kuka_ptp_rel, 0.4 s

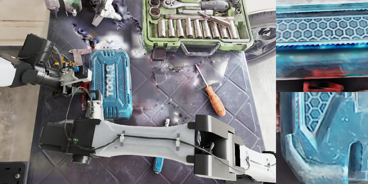R joints 82 141 119 -66 25 81, 139 80 33, 43 -2 -90, 1 -100 3, 0. L joints -26 105 47 -8 39 55, 268 139 21, 0 -70 -71, -100 0 0, 40. Camera -2 0 704, 35 -6 -94, -2 -100 5

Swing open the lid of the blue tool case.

R: PTP_REL {A1 -0.14, A2 -0.26, A3 0.87, A4 -1.08, A5 -0.01, A6 -0.15}
L: PTP_REL {A1 0.13, A2 0.18, A3 0.33, A4 -0.25, A5 0.08, A6 0.15}
L: GRIP(0.0)
